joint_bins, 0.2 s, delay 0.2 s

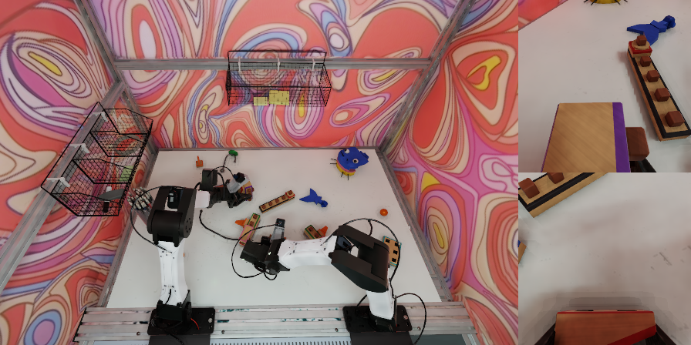R joints 67 116 67 -31 45 77, 252 -6 20, 69 -17 -70, -23 -97 0, 63. L joints -8 124 67 13 53 38, 457 109 45, 33 -85 -42, -93 -36 0, 42. Camera -116 69 891, 63 -1 -78, -1 -100 0

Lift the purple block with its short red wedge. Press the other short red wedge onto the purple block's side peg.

122 110 134 118 115 103 60 128 128 128 128 128 128 0
